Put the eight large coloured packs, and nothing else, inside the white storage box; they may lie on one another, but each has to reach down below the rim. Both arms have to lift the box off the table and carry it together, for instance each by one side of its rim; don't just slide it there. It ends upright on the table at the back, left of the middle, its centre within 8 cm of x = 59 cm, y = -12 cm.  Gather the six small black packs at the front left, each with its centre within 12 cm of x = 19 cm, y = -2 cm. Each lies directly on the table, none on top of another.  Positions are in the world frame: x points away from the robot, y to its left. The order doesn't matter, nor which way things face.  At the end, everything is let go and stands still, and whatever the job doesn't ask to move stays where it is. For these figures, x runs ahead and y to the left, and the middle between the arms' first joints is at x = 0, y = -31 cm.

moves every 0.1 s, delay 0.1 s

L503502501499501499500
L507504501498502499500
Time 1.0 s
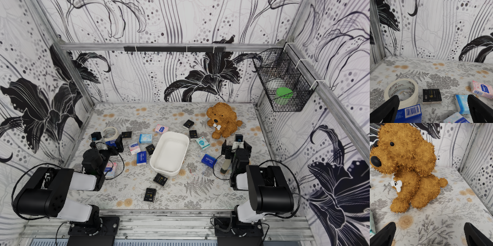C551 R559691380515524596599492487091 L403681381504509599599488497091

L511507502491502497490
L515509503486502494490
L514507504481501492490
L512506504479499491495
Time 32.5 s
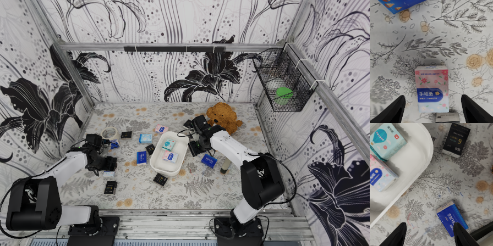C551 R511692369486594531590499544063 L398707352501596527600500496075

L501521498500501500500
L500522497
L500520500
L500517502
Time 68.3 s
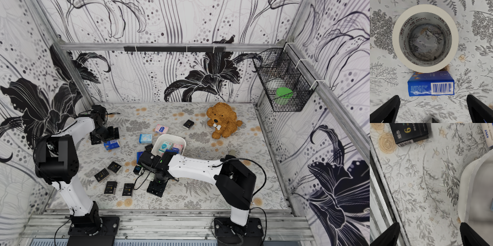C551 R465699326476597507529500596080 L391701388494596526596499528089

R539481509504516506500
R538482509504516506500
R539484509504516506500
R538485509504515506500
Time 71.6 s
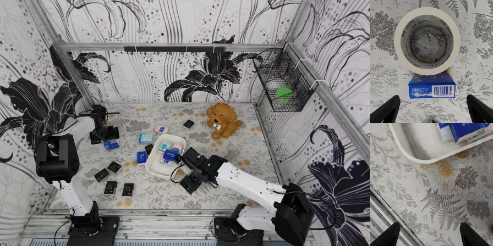C551 R500692329475594522564499577080 L391701388493596526596499529089

L500525498
L500523499
L500520500
L500518501
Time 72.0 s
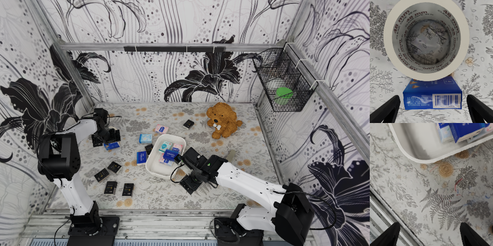C551 R500692329475594522564499577080 L391707388493597525596499529089

L501517501
L501516500
L501515499
L501512499501501501463
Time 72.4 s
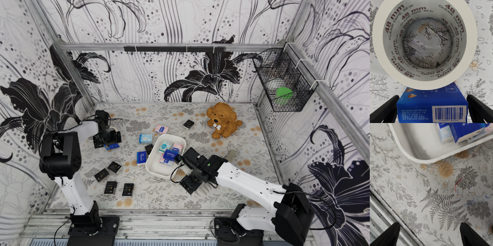C551 R500692329475594522564499577080 L391711389493596526596499529089

L501510498501501501463
L501507498501501500479
L501505498500501500487
L501503498500501500487
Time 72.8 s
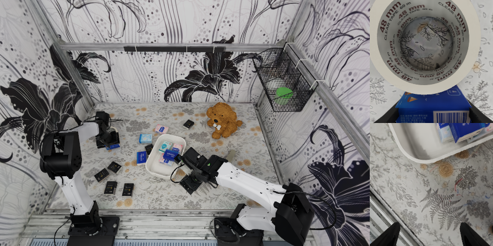C551 R500692329475594522564499577080 L391713389493596527596499528066

L501502497500501500487
L501497498
L501493498
L501481497
L501469498
L500462499
L500457500
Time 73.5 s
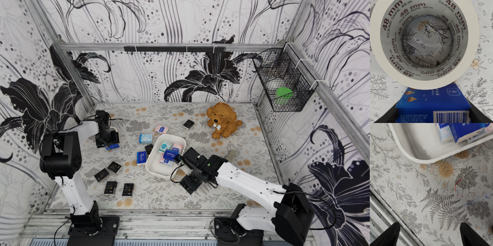C551 R500692329475594522564499577080 L391711388493597524596500529066

L500465498
L501475496
L501485495
L500488496
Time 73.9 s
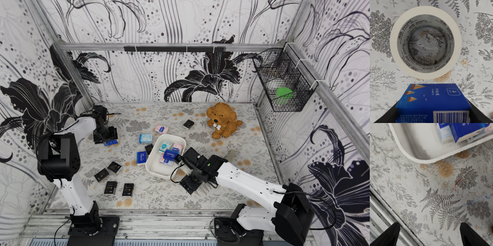C551 R500692329475594522564499577080 L391703389493597525596499528066

L500488499
L500487500503501501490
L500488501503501501490
L500491501
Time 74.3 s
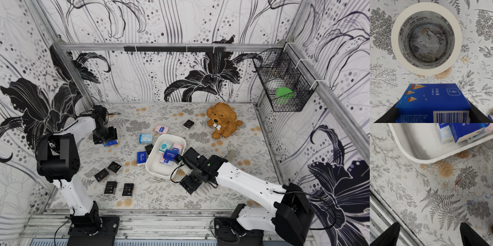C551 R500692329475594522564499577080 L391702388493597525596500528066

L500497501
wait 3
R503500503500502500500 L504499499500501500490
R506500506500503500500 L508498497500502500490
R515500514500509500500 L520492491500505500490
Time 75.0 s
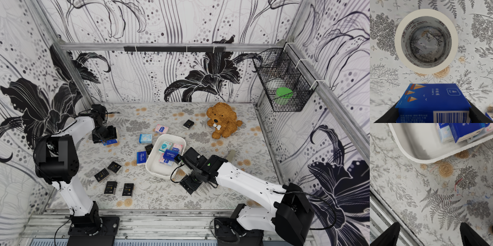C551 R501692330475594522565499576080 L391700388493596526596499527066

R523500522500514500500 L531486486500508500490
R526499523500515500500 L534484482499508500490
R524499521500514500500 L535486478497507500490
R522499519500512499500 L533491475496506500490
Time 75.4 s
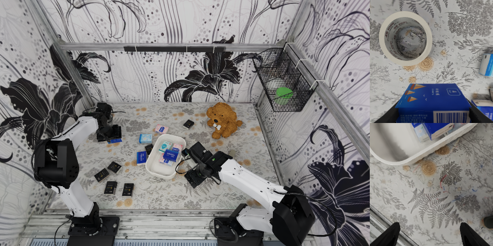C551 R507693336478594525575499566080 L401694387496595530598499518066

R521499518500512499500 L532492474495505500490
R515499513500508499500 L533490475496504500490
R509499508500505499500 L533489475495504500490
R504499504 L532488476496503500490
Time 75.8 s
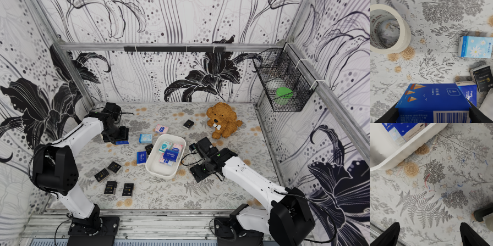C551 R513693341481594528582499557080 L413689380499596528600498508066

R502499503 L532487478497503500490
R502499503 L533485480498503500490
R502499503 L532485481498503500490
R502499503 L533492481498504501490
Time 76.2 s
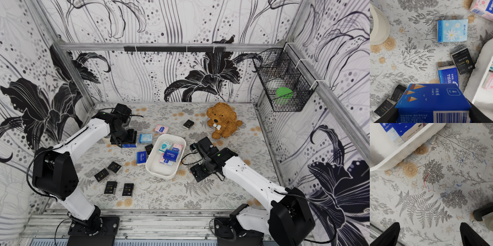C551 R513693341481594528582499557080 L426685374502597525600498499066

R502499503 L533498480498504501490
R501499502 L533503480498504502490
R500498502 L533506482499504502490
R499497501 L533509483499503502490
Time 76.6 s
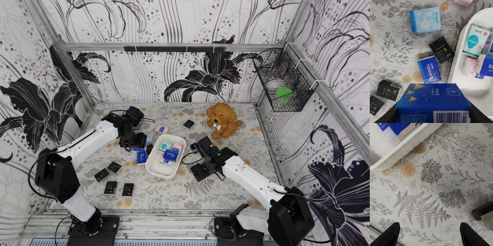C551 R514693341482594528583499556080 L439684367505597523599497489066

R499498501 L532511485499503502490
L533514485499503502490
L534517487499503503490
L534519488499503503490
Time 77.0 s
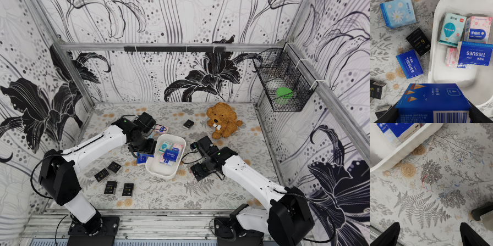C551 R514692342482594528583499556080 L451685360508597522598497480066

L534523490500503503490
L534526492501503502490
L532527494501503502490
L521537498
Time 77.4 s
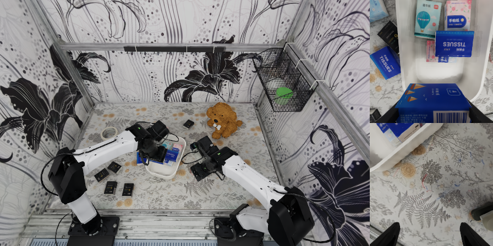C551 R514692342482594528583499556080 L463689354509598520596497471066

L511546502
L503553504501497502490
L500553504500497503490
L500548505501497502490
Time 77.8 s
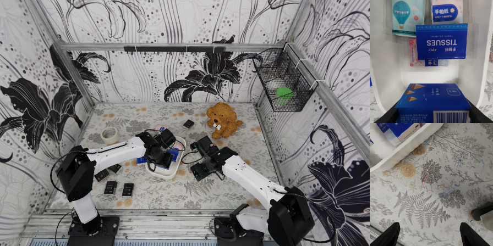C551 R514692342482594528583499556080 L467700352509598519595497468066

L500537506502497501490
L499529505502497501490
L498522504501497502490
L497519503501497503490
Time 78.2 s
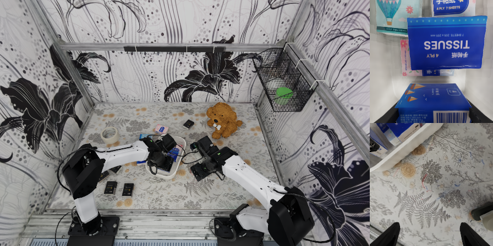C551 R514692342482594528583499556080 L468708353510597520595497468066

L494517501500497503521
L493516500499497504521
L492515499499497504516
L492514499499497504500
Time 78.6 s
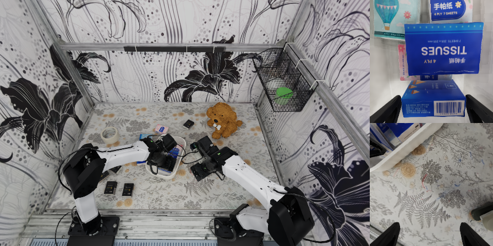C551 R514692342482594528583499556080 L469708354511597521595496468085

L493509498499498504500
L493503499499498504500
L493493499499498503500
L493483500499498503500
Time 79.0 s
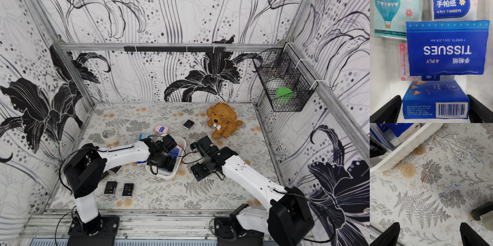C551 R514692342482594528583499556080 L468709354510597521595497469085

L492471506500498502500
L490462512500498502500
L481463521499504503495
L472468528498510504495
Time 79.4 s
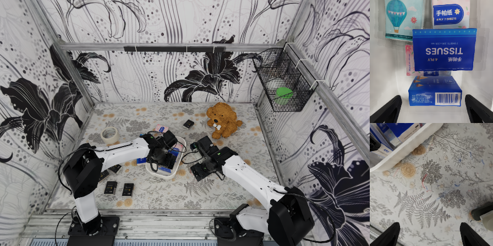C551 R514692342482594528583499556080 L468702356509598520595498469085

L469477527496514505500
L473485521494520505500
L479491517493526505500
L481498515492529504494
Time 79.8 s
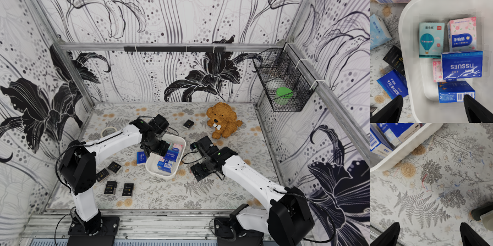C551 R514692342482594528583499556080 L460692367509597521592501460081

L481501515492530504494
L480502516492531502500
L482502518493531501500
L483506518494531500500
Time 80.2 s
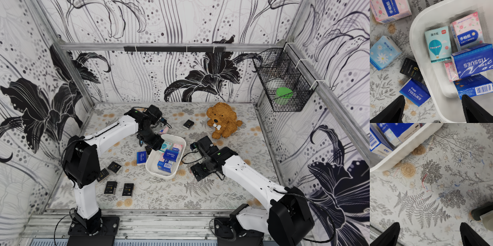C551 R514692342482594528583499556080 L454690375510598515578501438076

L484510517495532499500
L485515515495532498500
L486518515496532497500
L487519516497531496500
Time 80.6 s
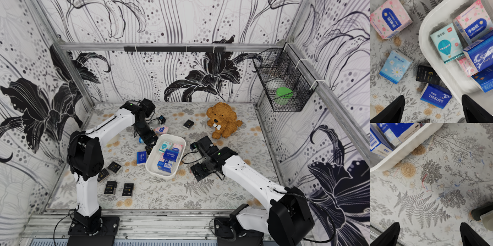C551 R514692342482594528583499556080 L449691382514599510558500419076

L489520516498531495500
L490519516499531494500
L490519517500531494500
L489521519500530493500
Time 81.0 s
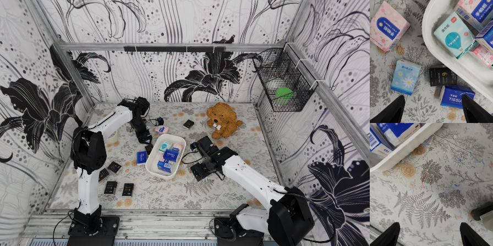C551 R514692342482594528583499556080 L444696388518598505534499406076

L489521520501527493500
L491518514500521494500
L493516510499515494500
L496513510499511495500
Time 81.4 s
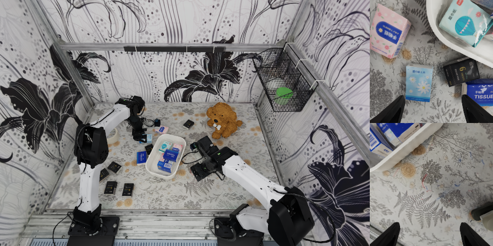C551 R514692342482594528583499556080 L439701395522598503511500401076

L497513510499508495500
L496514508498505495500
L496513505497504496500
L496512506497503496500
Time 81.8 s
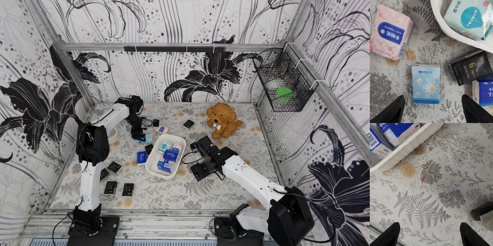C551 R514692342482594528583499556080 L438703398523597503504502400076

L497511506498502496500
L497512504497502496500
L497511502496501496500
L498511502496501496500
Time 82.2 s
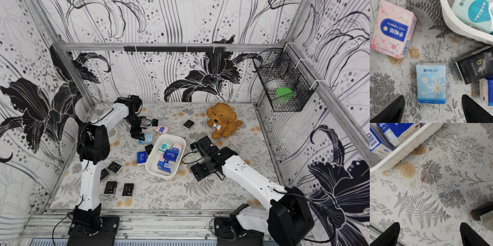C551 R514692342482594528583499556080 L437704400524597503502503400076

L499509500496500496500
L500508498496500496500
L500508497496500496500
L500508497496500497500
L500508497496500497500
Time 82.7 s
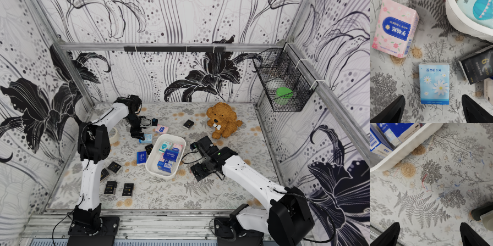C551 R514692342482594528583499556080 L436705402525597503501503400076

L500507497496500497500
L500505498498500498500
hold
hold
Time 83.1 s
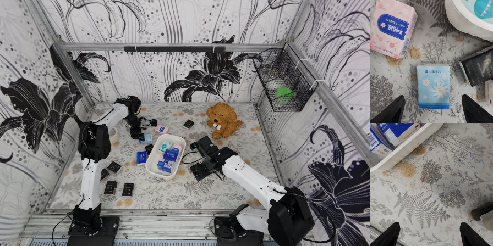C551 R514692342482594528583499556080 L436707401527596501502501400076

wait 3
L500500499
L500502499
L501509498499499500500
L501516498499498500500
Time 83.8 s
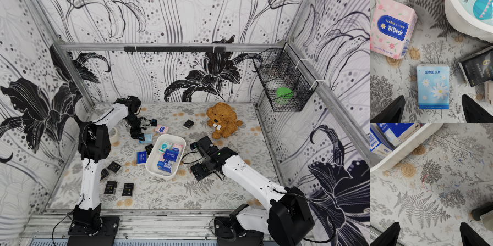C551 R514692342482594528583499556080 L436707401528596501502500400076

L502520499
L503522501500497500500
L503520503501497500500
L503520503501497500500
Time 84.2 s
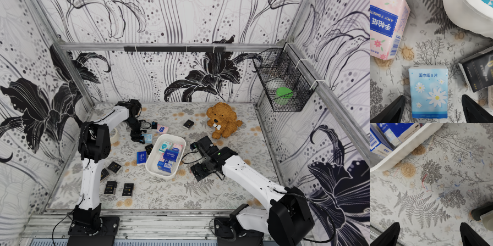C551 R514692342482594528583499556080 L436712400527596500502499400076

L503519502
L503519502
L503517502
L503517501
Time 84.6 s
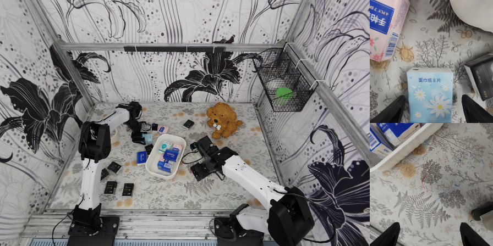C551 R514692342482594528583499556080 L436716401528596501503500400076

L503515500499498501460
L502513499499498501460
L502510499499498501473
L502508498499499501487
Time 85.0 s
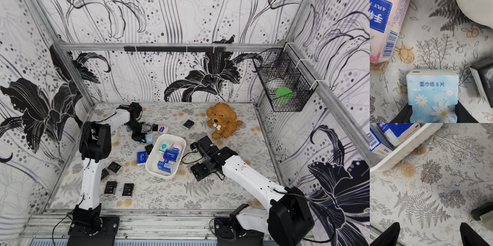C551 R514692342482594528583499556080 L436718401528596502503501400043

L502507498499499501488
L502506498499499501488
L502501498
L502496498
L502481498
L502466499
L502452501
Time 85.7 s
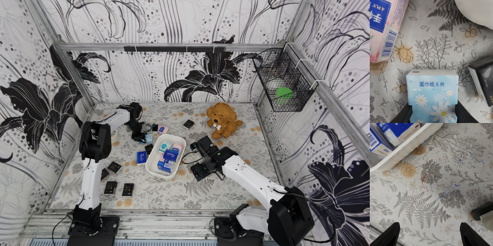C551 R514692342482594528583499556080 L436717401528596501503500400043

L502445501
L501452498
L500461495
L499473494
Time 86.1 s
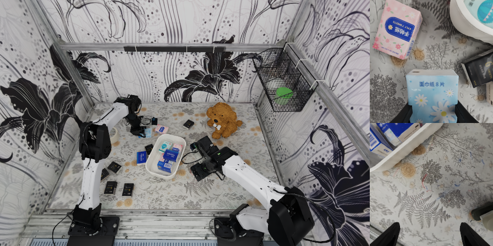C551 R514692342482594528583499556080 L437705403528596501503501400043

L500479495
L500482498
L501483500
L501483502503499500490
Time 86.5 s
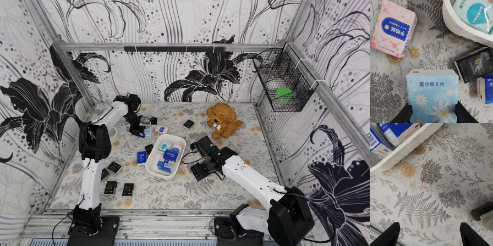C551 R514692342482594528583499556080 L436704401527596498504497400043

L501483503504499500490
L501483503504499500490
L501487502503499500490
L500492502
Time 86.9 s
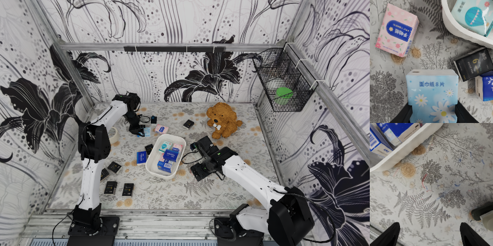C551 R514692342482594528583499556080 L436702401528596500504499400043

hold
L500503499
L500504499
L499504499
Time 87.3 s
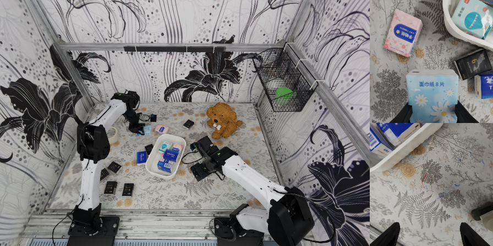C551 R514692342482594528583499556080 L436698401528596502505501400043

L499504500
L499504500
L499504499
L499504500
L500504499
L500504499
L502499498
L503495496
L513488488499504500490
L522481481499506499490
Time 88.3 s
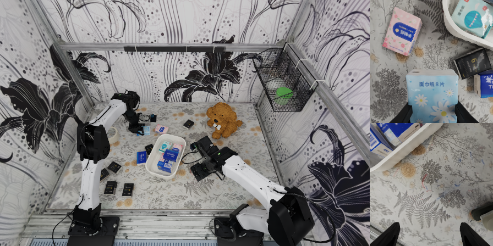C551 R514692342482594528583499556080 L436699401527596501505500400043

L526478480499507499490
L530476475499508498490
L531477473498508497490
L531479473498508496490
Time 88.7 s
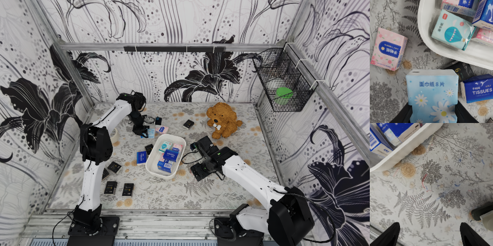C551 R514692342482594528583499556080 L444696395526596496497497400043

L534486470496508496490
L536492467495508495490
L534496467494508496490
L534500467494508496490
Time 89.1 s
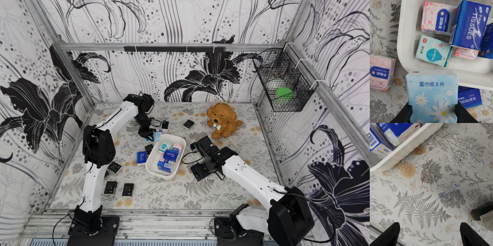C551 R514692342482594528583499556080 L454694387526596491488494401043

L535502469494508495490
L533505470494507495490
L533508472495507495490
L532512474496507495490
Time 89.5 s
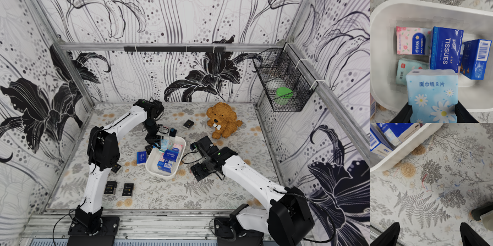C551 R514692342482594528583499556080 L464697377525595483478488403043

L527515480497506496490
L522517485498505496490
L515515493499502496490
L510515495499501496490
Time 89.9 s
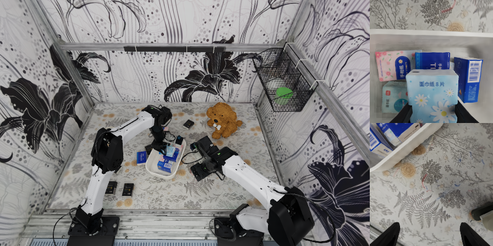C551 R514692342482594528583499556080 L471702370524595479471486405043

L507510498499500496490
L507506498499500496490
L506502498499500497516
L505501497498500497516
